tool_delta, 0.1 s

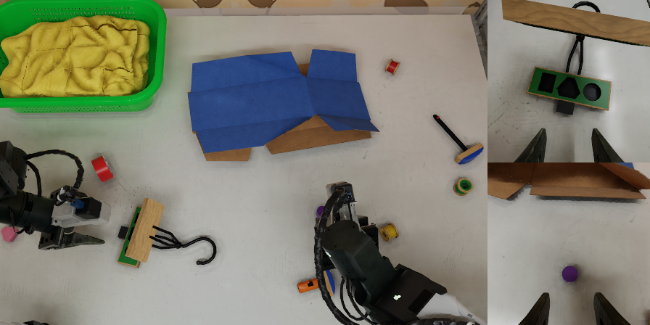R 151 779 219, -14 68 72, 98 -1 20, 44. L -268 785 209, 69 72 -4, -3 -2 -100, 45. Camera 834, -1 92 40, 100 1 0

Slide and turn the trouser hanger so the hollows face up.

R490500503502497500501 L500498501500500501499
